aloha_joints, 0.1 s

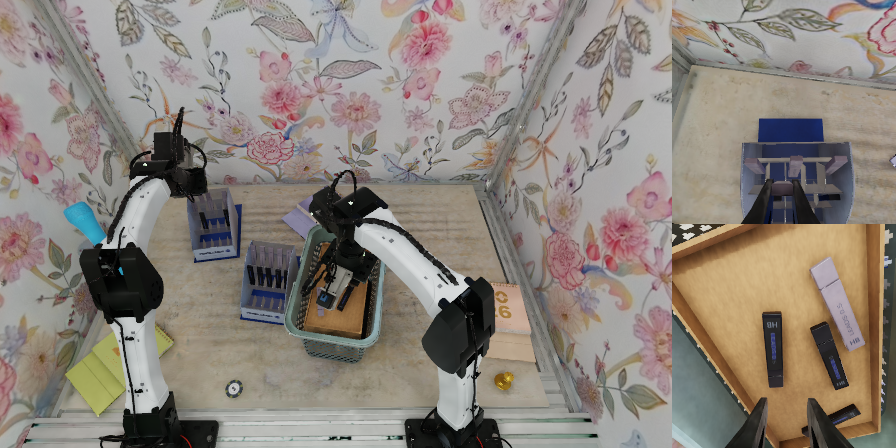R joints 39 108 111 -90 0 -114, 280 -82 193, 4 4 -100, 47 88 5, 28. L joints 2 128 127 -49 -2 -5, 583 332 188, 63 7 -77, 12 -99 2, 13. Camera -123 -61 884, 63 0 -78, 0 -100 -1
[0.039, 2.242, 2.219, -0.862, -0.043, -0.081, 0.14, 0.673, 1.889, 1.936, -1.564, -0.003, -1.983, 0.31]

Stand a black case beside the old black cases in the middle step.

[0.047, 2.255, 2.227, -0.850, -0.049, -0.080, 0.07, 0.683, 1.888, 1.918, -1.590, 0.008, -1.998, 0.30]
